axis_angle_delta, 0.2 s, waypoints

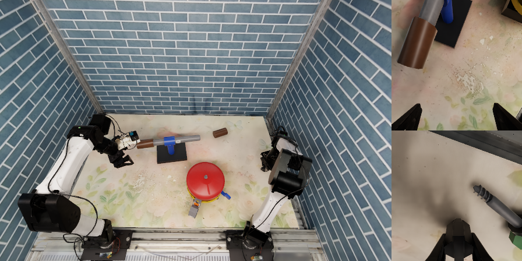R 336 -457 26, 0 1 -100, -95 -31 0, 29. L 300 237 204, 21 -36 -91, -86 -51 1, 86. Camera -108 -59 899, 63 -1 -78, 0 -100 2

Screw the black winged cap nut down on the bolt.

right rotation: 0.01 -0.97 0.25 0.1; gripper: 0.0
left position: 0.0 0.0 0.0; gripper: 8.6
